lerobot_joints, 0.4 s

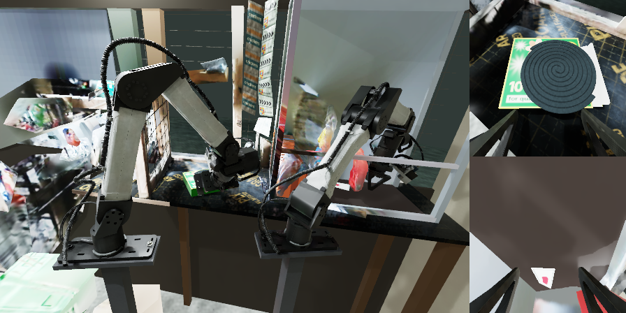R joints -61 132 114 -76 -6 61, 226 -597 48, 5 12 -99, -85 52 2, 84. L joints -65 106 57 -34 -45 -82, 241 -12 31, 68 22 -70, 32 -95 2, 93. Camera -415 -2 407, 92 -12 -37, -11 -99 5
{"right_j1.pos": -60.6, "right_j2.pos": 132.5, "right_j3.pos": 114.4, "right_j4.pos": -76.4, "right_j5.pos": -5.7, "right_j6.pos": 60.8, "right_grip.pos": 90, "left_j1.pos": -65.4, "left_j2.pos": 106.0, "left_j3.pos": 56.9, "left_j4.pos": -34.3, "left_j5.pos": -45.2, "left_j6.pos": -82.1, "left_grip.pos": 99}

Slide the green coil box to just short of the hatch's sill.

{"right_j1.pos": -59.3, "right_j2.pos": 129.6, "right_j3.pos": 111.0, "right_j4.pos": -74.4, "right_j5.pos": -8.7, "right_j6.pos": 65.0, "right_grip.pos": 89, "left_j1.pos": -55.8, "left_j2.pos": 104.4, "left_j3.pos": 50.8, "left_j4.pos": -13.0, "left_j5.pos": -39.9, "left_j6.pos": -63.5, "left_grip.pos": 100}
